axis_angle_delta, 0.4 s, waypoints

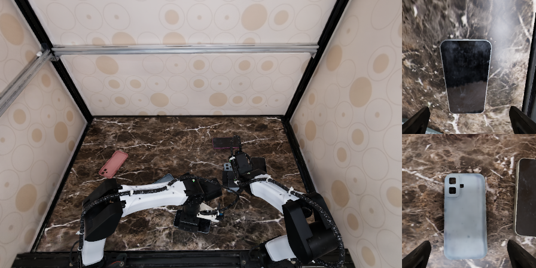R 314 -225 64, 51 -2 -86, 0 -100 3, 94. L 148 -30 69, 0 1 -100, -98 20 1, 94. Camera -130 -54 900, 64 -2 -77, -1 -100 1

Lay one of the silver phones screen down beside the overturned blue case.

right position: 0.6 0.3 1.6; rotation: 0.39 -0.92 0.00 2.1; gripper: 9.5
left position: 0.0 0.0 0.0; gripper: 9.5
